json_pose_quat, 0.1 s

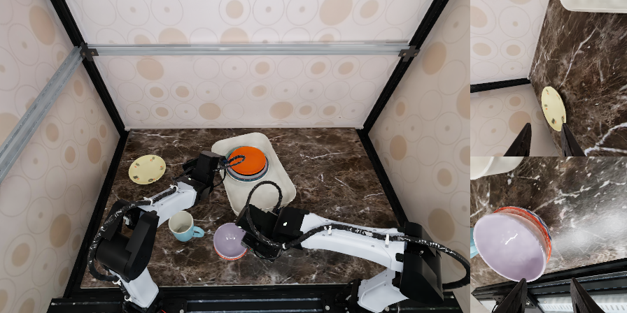R 152 5 120, 16 27 -95, -49 -82 -31, 44. L 440 210 148, 79 34 -50, -41 -32 -86, 30. Camera -116 67 894, 62 -2 -78, -2 -100 1
{"right": {"position": [0.152, 0.005, 0.120], "rotation": [0.151, -0.952, 0.264, -0.040], "gripper": 0.044}, "left": {"position": [0.440, 0.210, 0.148], "rotation": [0.398, -0.753, 0.428, -0.301], "gripper": 0.030}}

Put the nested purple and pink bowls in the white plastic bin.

{"right": {"position": [0.152, 0.005, 0.118], "rotation": [0.149, -0.952, 0.264, -0.040], "gripper": 0.045}, "left": {"position": [0.433, 0.242, 0.105], "rotation": [0.383, -0.772, 0.441, -0.252]}}
